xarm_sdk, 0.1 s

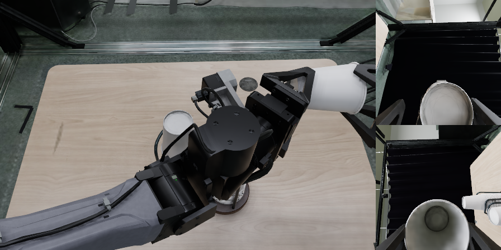R 336 -231 315, 57 82 0, -2 1 -100, 76. L 331 -148 309, 74 -67 -4, 2 -5 100, 84. Camera 5 -3 718, 56 3 -83, 1 -100 -3
right.set_servo_cartesian([335.6, -230.9, 314.7, -90.3, 1.0, -34.6])
right.set_gripper_position(698)
left.set_servo_cartesian([331.2, -148.2, 309.2, 92.6, -1.2, 47.5])
left.set_gripper_position(780)

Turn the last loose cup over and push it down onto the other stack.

right.set_servo_cartesian([335.5, -230.9, 314.7, -90.3, 1.0, -34.8])
right.set_gripper_position(682)
left.set_servo_cartesian([335.0, -148.2, 318.8, 92.0, -1.4, 47.1])
left.set_gripper_position(692)
